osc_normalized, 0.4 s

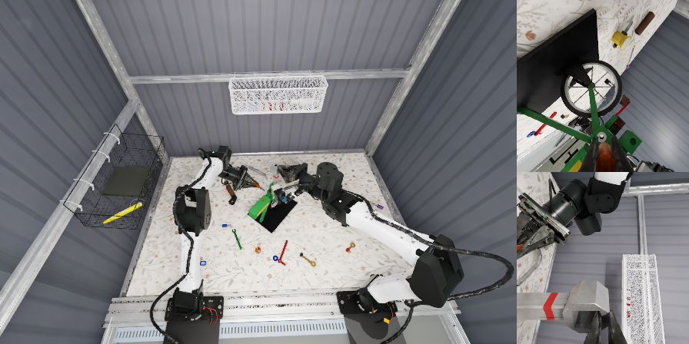R 372 -13 319, 69 71 -13, 12 6 99, 8. L 435 76 143, -10 -86 -50, 52 -48 71, 13. Camera -118 74 898, 64 -1 -77, -3 -100 -1

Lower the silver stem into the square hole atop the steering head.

[-0.009, 0.012, -0.152, -0.012, 0.004, 0.009, 1.00, 0.000, 0.000, 0.000, 0.000, 0.000, 0.000, 1.00]
